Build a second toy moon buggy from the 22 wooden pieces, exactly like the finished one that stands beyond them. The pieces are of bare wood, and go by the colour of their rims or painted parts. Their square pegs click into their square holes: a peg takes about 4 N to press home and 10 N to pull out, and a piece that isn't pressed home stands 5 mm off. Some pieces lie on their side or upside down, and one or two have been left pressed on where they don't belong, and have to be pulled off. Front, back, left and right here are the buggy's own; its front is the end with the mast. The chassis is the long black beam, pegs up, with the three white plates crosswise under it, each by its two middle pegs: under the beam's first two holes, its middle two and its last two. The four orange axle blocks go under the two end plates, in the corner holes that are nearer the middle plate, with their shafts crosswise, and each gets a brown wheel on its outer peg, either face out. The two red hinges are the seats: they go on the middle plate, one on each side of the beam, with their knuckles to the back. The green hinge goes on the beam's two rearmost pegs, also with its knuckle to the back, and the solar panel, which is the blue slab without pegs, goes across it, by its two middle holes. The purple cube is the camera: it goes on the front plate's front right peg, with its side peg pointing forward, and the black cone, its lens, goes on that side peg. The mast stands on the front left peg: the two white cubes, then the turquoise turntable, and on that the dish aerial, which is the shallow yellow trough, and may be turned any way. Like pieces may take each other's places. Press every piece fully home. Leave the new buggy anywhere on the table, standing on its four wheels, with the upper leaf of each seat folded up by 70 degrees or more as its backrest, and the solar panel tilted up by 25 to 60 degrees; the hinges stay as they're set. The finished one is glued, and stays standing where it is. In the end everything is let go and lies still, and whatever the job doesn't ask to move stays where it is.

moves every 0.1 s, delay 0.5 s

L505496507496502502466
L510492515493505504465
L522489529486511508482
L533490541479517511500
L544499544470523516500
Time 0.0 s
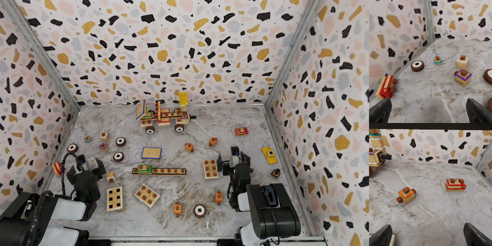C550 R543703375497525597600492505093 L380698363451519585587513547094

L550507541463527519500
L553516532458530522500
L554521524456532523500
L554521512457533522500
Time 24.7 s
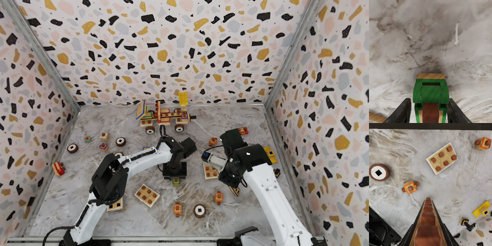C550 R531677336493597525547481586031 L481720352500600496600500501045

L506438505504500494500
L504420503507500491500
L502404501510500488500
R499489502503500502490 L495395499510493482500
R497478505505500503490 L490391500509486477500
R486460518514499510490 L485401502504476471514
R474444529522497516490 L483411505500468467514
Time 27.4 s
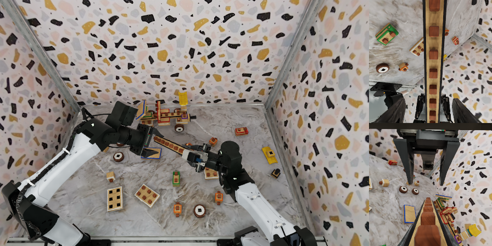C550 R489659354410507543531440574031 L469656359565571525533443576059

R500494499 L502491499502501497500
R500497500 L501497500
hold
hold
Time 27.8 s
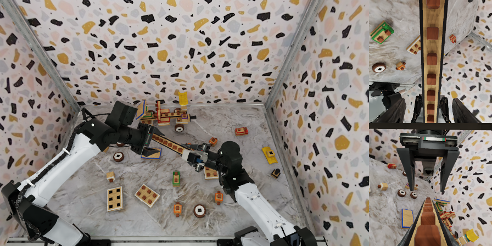C550 R488657354409503542531438572031 L470654360568568526531440574059

hold
hold
L502502501
L504504501501500501500
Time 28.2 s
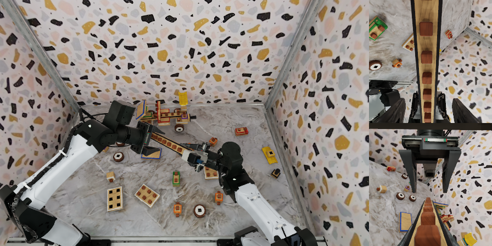C550 R487655353409502541531437571031 L471652359571566527530438572059

L507507503
L511511504
L511515506
L511518508500499501500
L510519510
L509520510
L508518510
L507517509500498502500
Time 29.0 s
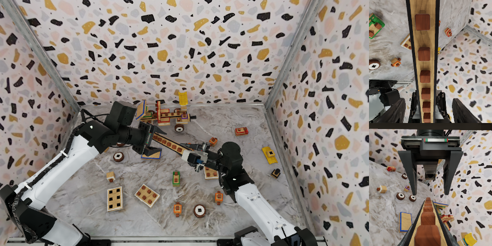C550 R487655353409502541531437571031 L474652359572564527530437571059

L506515508500498502500
L505515507500498503500
L503514507500498503500
L502513507499498503500
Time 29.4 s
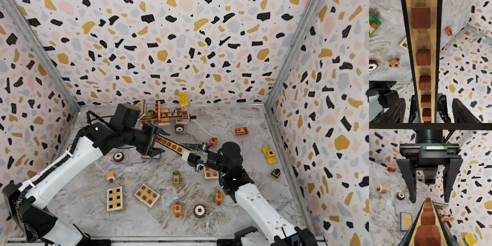C550 R487655353409502541531437572031 L476655360573564526530436571059

L501513507499498503488
L501513506499498503488
L501512506499498503493
L501511505499499503500
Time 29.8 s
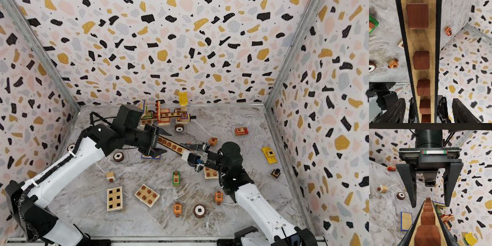C550 R487656353409502541531438572031 L477656360573563527529435570059

L500507503
L500503501
L500499500500500500492
L500499499500500500492
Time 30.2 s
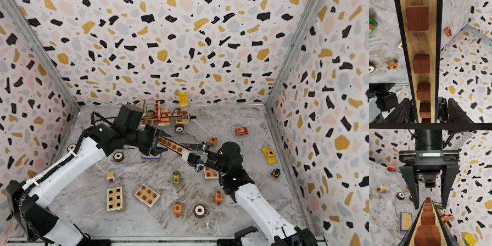C550 R487655353409502541531437572031 L477657361572564528529436571048

L500499499500500500495
hold
hold
hold
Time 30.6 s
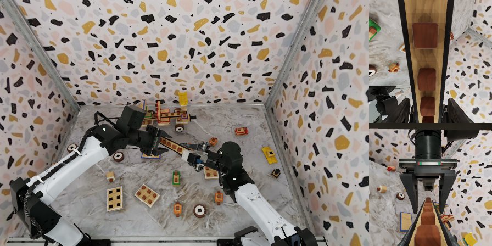C550 R487655353409502541531437572031 L478659362570565528530437572044

L500499499500500500460
L500499499500500500460
L500499499500500500470
L500499499500500500470
L500499500500500500470
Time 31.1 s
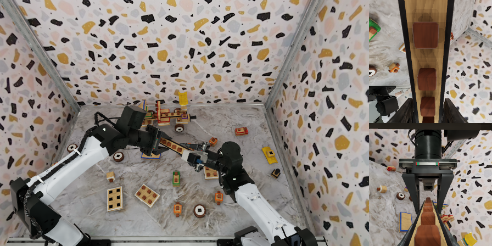C550 R487655353409502541531437571031 L478659362570565528530437572039

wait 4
R500500500500500500515
R500500500500500500515
R500500500500500500514
L500498500
R500502500 L500497501
R500502500 L500497501
